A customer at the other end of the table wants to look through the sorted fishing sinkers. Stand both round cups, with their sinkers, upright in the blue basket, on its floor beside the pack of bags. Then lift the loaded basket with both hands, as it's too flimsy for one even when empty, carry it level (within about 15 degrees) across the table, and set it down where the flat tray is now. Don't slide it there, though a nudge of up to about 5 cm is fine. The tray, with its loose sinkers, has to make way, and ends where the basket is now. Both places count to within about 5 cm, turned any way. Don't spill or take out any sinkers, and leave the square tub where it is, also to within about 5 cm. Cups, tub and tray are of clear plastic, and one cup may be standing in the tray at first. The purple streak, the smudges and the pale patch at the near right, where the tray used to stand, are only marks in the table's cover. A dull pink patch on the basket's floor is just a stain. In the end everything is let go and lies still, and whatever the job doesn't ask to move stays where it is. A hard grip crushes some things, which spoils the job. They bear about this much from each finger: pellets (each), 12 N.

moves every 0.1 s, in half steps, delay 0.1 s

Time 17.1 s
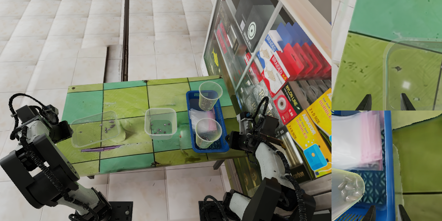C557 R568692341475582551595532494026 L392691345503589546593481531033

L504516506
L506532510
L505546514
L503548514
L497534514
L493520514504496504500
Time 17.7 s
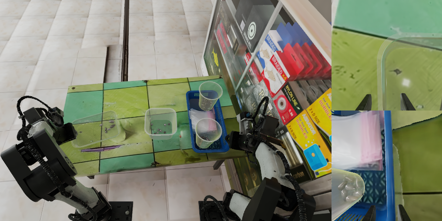C557 R568692341475582551595532494026 L395698347506590544594480529033

L489508512504494504500
L492504508504494502500
L494504504502494502492
L496504500500494500492
L496504498500494500492
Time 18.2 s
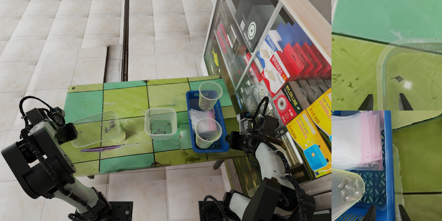C557 R568692341475582551595532494026 L394700349504589546594481528027

L496504498500494500495
L498504498498494500494
L496504498
L496502500498496500480
L496502500498498502481
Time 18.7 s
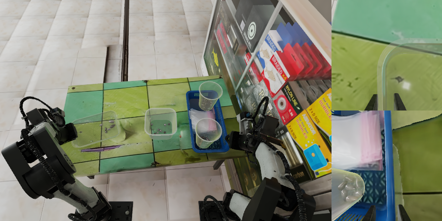C557 R568692341475582551595532494026 L394700349504588546593480530011

L492468510
L487434519
L502412546
L523400569
L560418585
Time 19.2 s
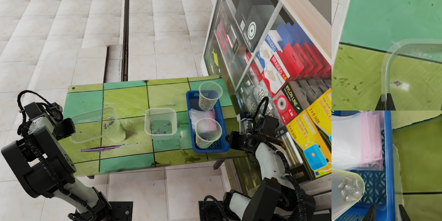C557 R568692341475582551595532494026 L393694353502589546594482530001

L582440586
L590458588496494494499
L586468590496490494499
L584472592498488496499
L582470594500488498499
